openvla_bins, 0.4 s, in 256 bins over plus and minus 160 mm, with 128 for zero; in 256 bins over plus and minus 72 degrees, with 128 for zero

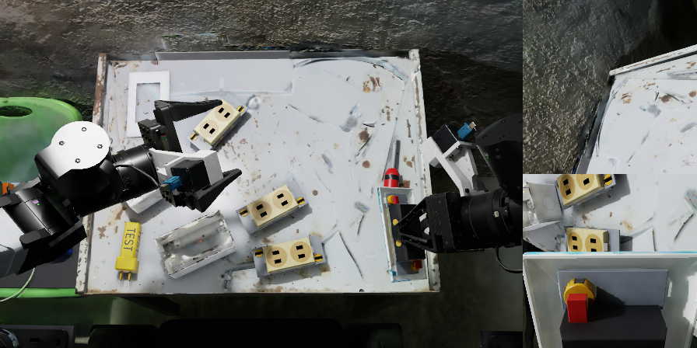R 188 73 705, -62 22 75, 78 6 63, 39. L -50 -43 710, 87 -35 35, 24 92 32, 92. Camera 1504, -3 -31 -95

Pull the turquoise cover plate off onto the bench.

117 113 56 128 88 144 75 158 140 95 169 149 157 249
